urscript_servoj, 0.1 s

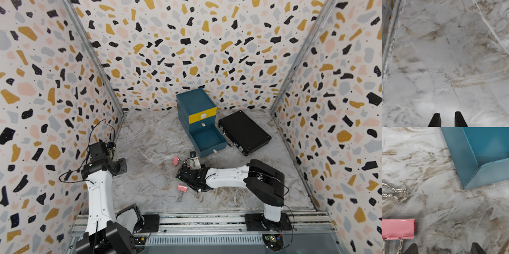R joints 67 110 65 -22 42 49, 257 21 67, 73 -1 -68, 12 -98 14, 46. L joints 26 57 48 -56 5 11, 214 398 163, 44 12 -89, 26 -97 0, 11. Camera -123 51 877, 64 0 -77, -1 -100 -1
servoj([1.1762, 1.9247, 1.1281, -0.3912, 0.7408, 0.8528]) # right
rq_move(124) # right
servoj([0.4625, 0.9870, 0.8437, -0.9694, 0.0821, 0.1840]) # left
rq_move(223) # left

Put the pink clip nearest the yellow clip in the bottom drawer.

servoj([1.2393, 1.9962, 1.3006, -0.4861, 0.6263, 0.9643]) # right
rq_move(225) # left
